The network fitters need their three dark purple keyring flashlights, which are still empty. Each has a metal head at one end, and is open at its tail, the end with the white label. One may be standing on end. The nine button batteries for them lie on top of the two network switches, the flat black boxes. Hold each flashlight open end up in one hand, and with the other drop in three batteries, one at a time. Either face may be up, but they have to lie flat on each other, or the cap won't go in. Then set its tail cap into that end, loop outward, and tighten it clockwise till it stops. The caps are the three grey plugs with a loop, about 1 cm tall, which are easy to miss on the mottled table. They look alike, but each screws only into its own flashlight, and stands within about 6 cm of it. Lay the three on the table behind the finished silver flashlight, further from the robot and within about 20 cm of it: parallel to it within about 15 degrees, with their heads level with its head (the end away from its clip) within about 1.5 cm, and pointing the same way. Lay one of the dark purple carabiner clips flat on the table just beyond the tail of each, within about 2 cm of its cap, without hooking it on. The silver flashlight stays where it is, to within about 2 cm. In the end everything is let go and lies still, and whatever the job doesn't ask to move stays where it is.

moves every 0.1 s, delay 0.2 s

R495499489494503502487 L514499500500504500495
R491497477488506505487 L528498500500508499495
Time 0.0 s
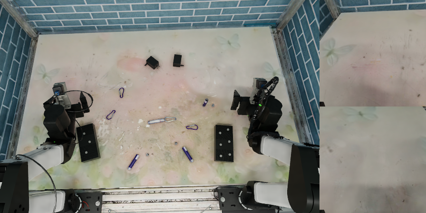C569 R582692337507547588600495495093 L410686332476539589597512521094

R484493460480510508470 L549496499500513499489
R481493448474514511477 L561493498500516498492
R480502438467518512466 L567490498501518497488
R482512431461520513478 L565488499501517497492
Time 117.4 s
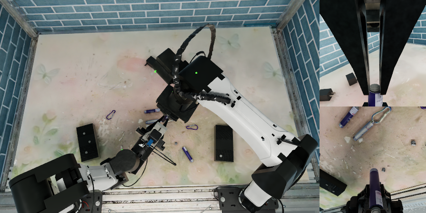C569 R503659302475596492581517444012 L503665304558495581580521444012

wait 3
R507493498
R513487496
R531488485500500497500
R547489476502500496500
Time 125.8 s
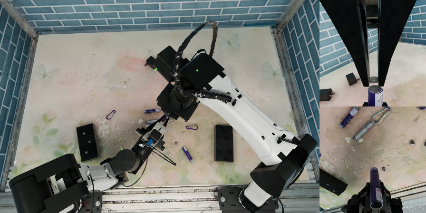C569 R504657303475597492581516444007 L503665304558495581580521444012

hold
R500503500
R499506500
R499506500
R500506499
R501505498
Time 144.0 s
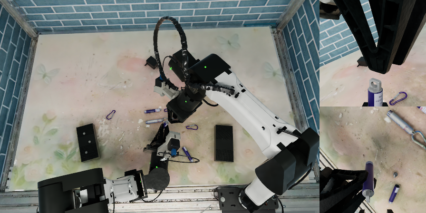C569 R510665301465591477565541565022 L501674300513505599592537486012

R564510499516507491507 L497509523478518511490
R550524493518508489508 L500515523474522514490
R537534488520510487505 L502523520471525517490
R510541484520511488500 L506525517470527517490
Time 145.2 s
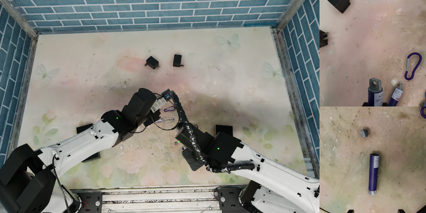C569 R525691277489599512583503556039 L492687326533576556553534423012

R499501513507506500500 L495516503469528515490
R500501510506503499500 L494518499472526513490
R500501509506502499500 L492521495475523511490
R500501507505501499500 L492526488482516507490
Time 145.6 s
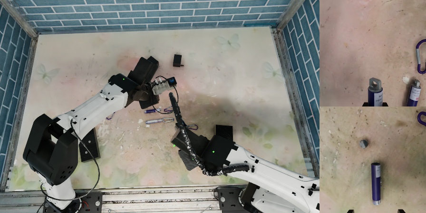C569 R523691279489598517587501550039 L491692335529592526531517406012

R500501505503501499500 L495528486488511503490
R500501503 L498523486493507500490
L502519491496505498490
L504515496497504497490
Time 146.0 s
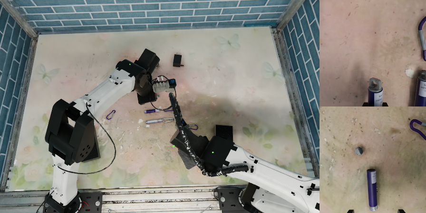C569 R523692281490597521587498548039 L488701335522597507517503402012

L506511499498503497490
L506506500499502497490
L506503500499502496490
L506501499499502496490
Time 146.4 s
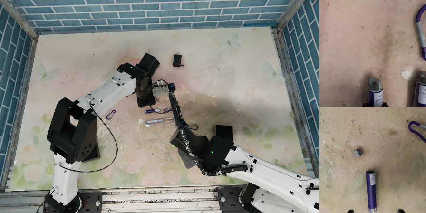C569 R523692281490597522588498548039 L488705333521598504515501401012

L505502499499502497490
L505502498499502497490
L504502498499502497490
L504502498499502497490
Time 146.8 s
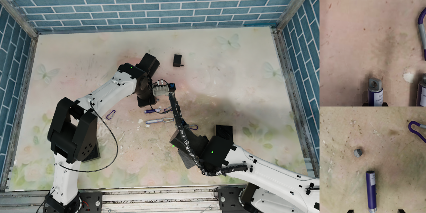C569 R523692281490597522588498548039 L488705333522597505515501401012

L503501498
hold
hold
hold
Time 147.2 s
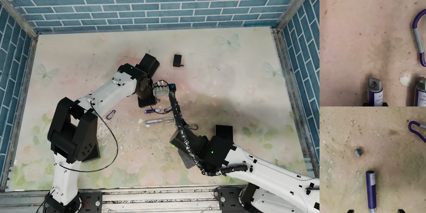C569 R523692281490597522588498548039 L489705333524597504514500401012

hold
hold
L499500501500500501514
L499500501500500501513
L499500501500500501511
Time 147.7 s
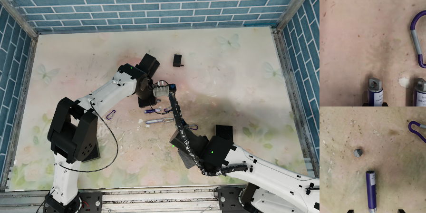C569 R523692281490597522588498548039 L489705333525597503513500401012

hold
L499498501
L499498501
L499490501
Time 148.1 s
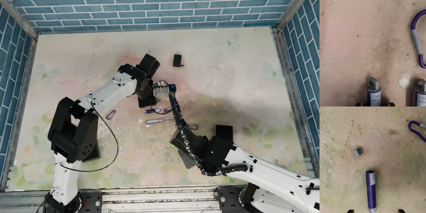C569 R523692281490597522588498548039 L489706333525597503513500401024

L499482501
L494472499500497500500
L488465497500495501500
L469468489500487502509
L455467485501480502509
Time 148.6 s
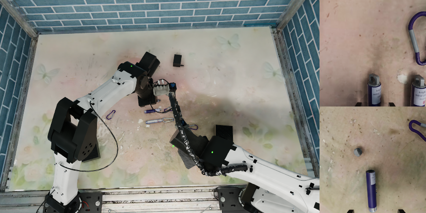C569 R523692281490597522588498548039 L489704333524597502514499401024

L443473480502476502512
L441480483503474503508
L443488485503473503506
L444492485503472504500
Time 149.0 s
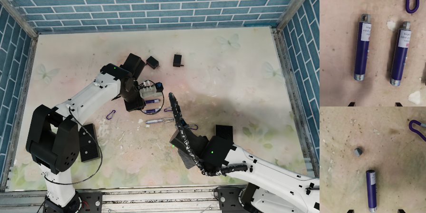C569 R523692281490597522588498548039 L474698325520598501530495405038

L445494486504471504500
L445495486504471504500
L452495489504474504500
L459496491504478503500
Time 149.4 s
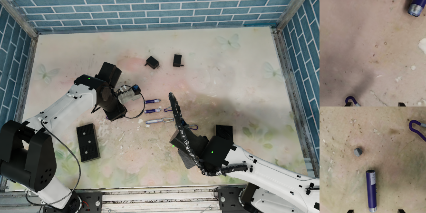C569 R523692281490597522588498548039 L456697318515599504555495417041

L476495497504486502500
L488495500504492502500
L496494503505496501500
L498495502504497501500
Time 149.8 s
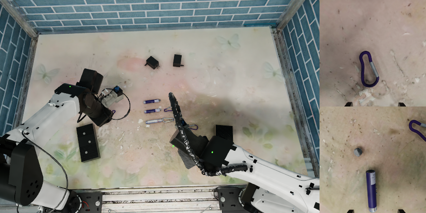C569 R523692281490597522588498548039 L444698314511599506571497429041

L499495501504498501500
L499494501504498501500
L499495501503499501500
L499497501
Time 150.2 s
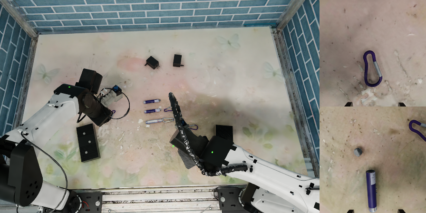C569 R523692281490597522588498548039 L443697314511599508572498431041

hold
hold
hold
hold
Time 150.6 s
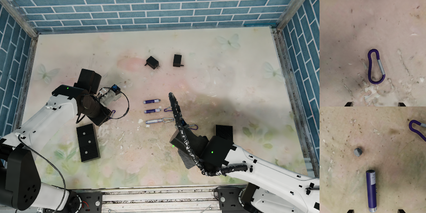C569 R523692281490597522588498548039 L443696314510599510573500432041

hold
L503508501
L505515502
L505516502
L504518502
L503519502
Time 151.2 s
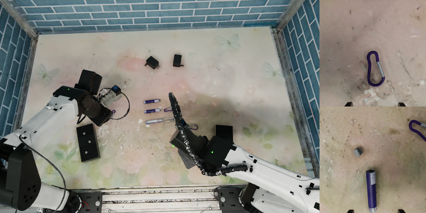C569 R523692281490597522588498548039 L443697315510599511573501432041

L502519502499501500500
L502518502
L502516502
L502515501
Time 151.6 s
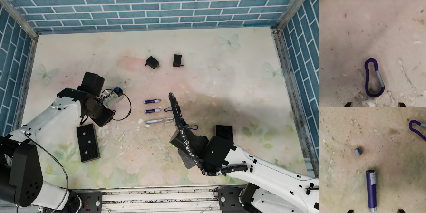C569 R523692281490597522588498548039 L444701315510599512573501431041

L502516500
L501516499
L501513499
L501510499
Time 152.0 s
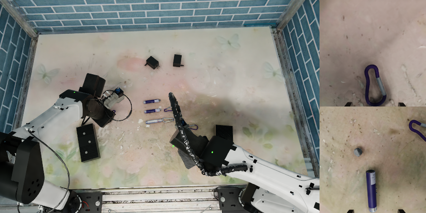C569 R523692281490597522588498548039 L444704316510599513573501431041

L501508499
L501508499
L501508498497501501500
L500507498
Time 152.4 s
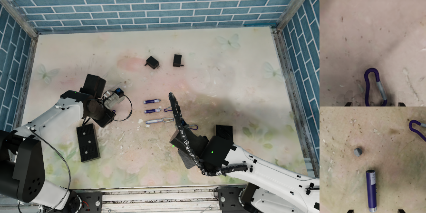C569 R523692281490597522588498548039 L445705316510599513573501431041

L500504499
L500502500
L500502500
L500501500
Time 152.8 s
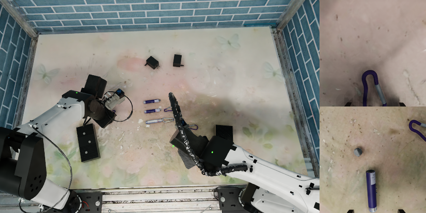C569 R523692281490597522588498548039 L445706315510599511573501431041

hold
L500501500499500500460
L500501500499500500460
L500501500499500500481
L500501499499500500482
L500501499499500500482
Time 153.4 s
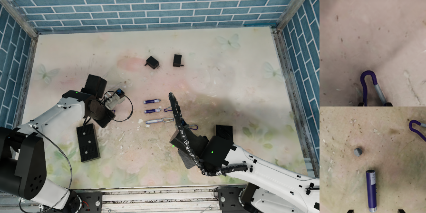C569 R523692281490597521588498548039 L445706316510599512572501431020

L501492499
L501484500
L516473504499506500490
L530464510501511500490
L541466512501514499490
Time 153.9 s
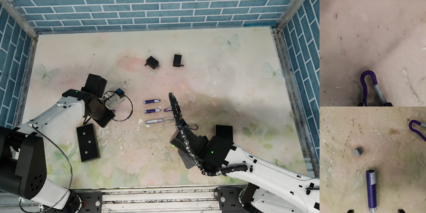C569 R523692281490597521588498548039 L445705315509599510572500431020

L541474509499515500490
L536482505497514501490
L536485505497514501490
L537484506498515500490
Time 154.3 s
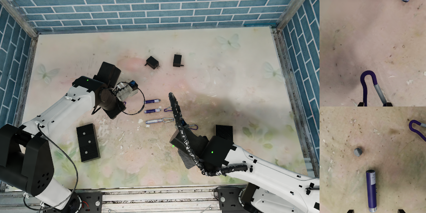C569 R523692281490597521588498548039 L458696322511599511562501421020

L538484507499515500490
L539489508499515500490
L540492508499515499490
L540495507499516499490
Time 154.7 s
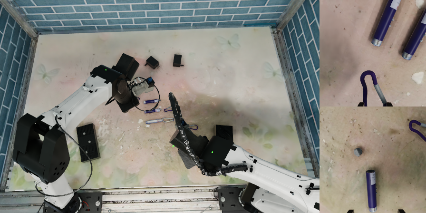C569 R523692281490597521588498548039 L471692326512599508549501413020

L540498507499516499490
L541500508499516499490
L541501508499515499490
L538505507498515499490
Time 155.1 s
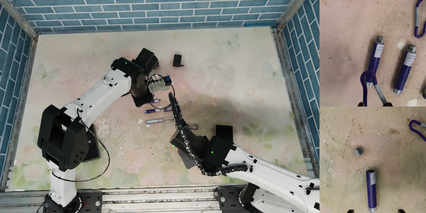C569 R523692281490597521588498548039 L484693331513599506534502406020

L533506505498514499490
L527505503498512500490
L519502500498509500490
L511503497498506499490
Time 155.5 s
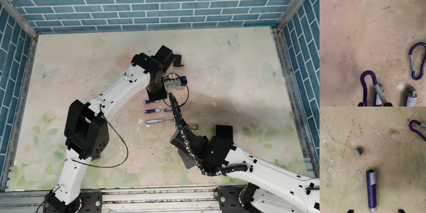C569 R523692281490597521588498548039 L497697336514599505521502402020

L504505495498503499490
L501506496
L500509496
L502506498
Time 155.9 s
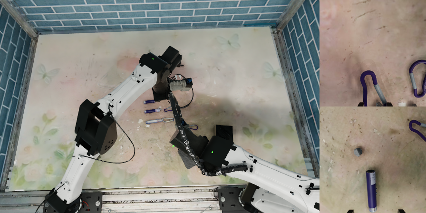C569 R523692281490597521588498548039 L501700336513599503515501401020

L503504500
L504504500
L503507500
L503507499
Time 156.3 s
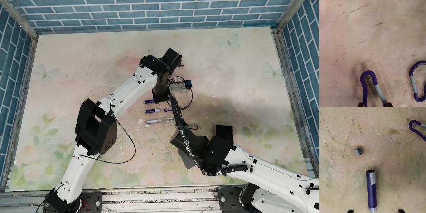C569 R523692281490597521588498548039 L500703335512599502515500401020

L503505500
L503503499
L503501499
L502500499
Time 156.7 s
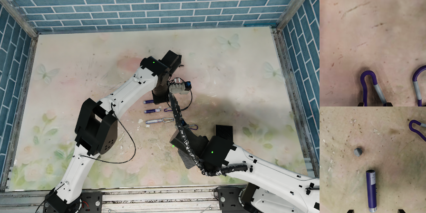C569 R523692281490597521588498548040 L500705335512599502515500401020

L502500499
L502499499
L502498499
L502498500
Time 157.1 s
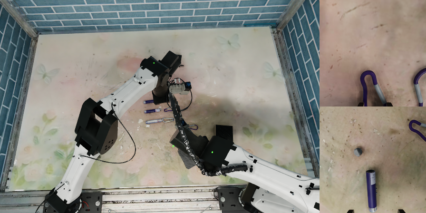C569 R523692281490597521588498548040 L500706335513599502515500401020

L501498500
L500497500
L500498500
L499498500
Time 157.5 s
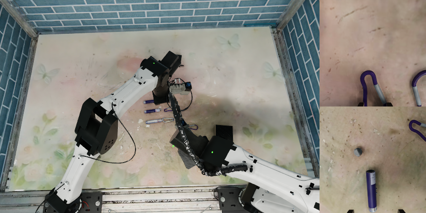C569 R523692281490597521588498548040 L501706335514599501514499401020

L499498500
L499498500
L499498500
L499498500
L499498500
L499498500
L499498500
L499498500
L499498500
L499498500
L499498500
L499498501
L500498501
L500498501
L500498501501500500514
